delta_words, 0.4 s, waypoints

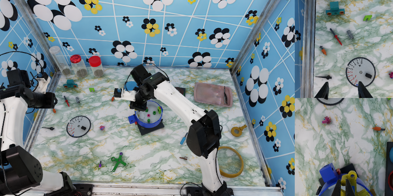R -66 724 445, -47 88 8, 6 -6 100, 7. L -428 681 444, 1 87 50, 100 0 -2, 42. Camera 884, 1 83 56, 100 -1 0

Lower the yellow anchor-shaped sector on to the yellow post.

R right 43 down 28 near 15 tipnear 4 ccw 10 tipleft 1 close 7 L right 0 open 1
